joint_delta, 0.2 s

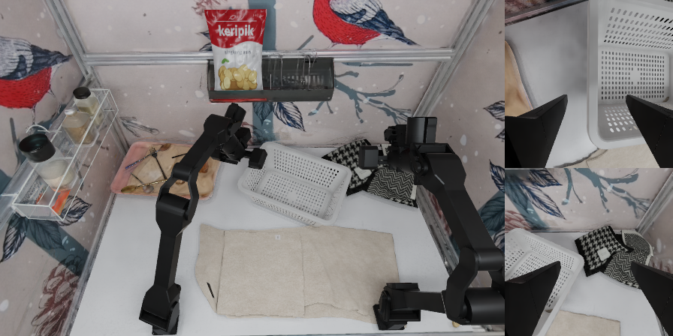R joints 0 71 75 -44 1 0, 356 -309 295, 76 -1 -65, -2 -100 0, 86. L joints -22 126 122 -66 13 1, 454 85 150, 22 -32 -92, -44 -88 20, 72. Camera -199 71 899, 65 -1 -76, -2 -100 0

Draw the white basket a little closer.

L497510494517500502474
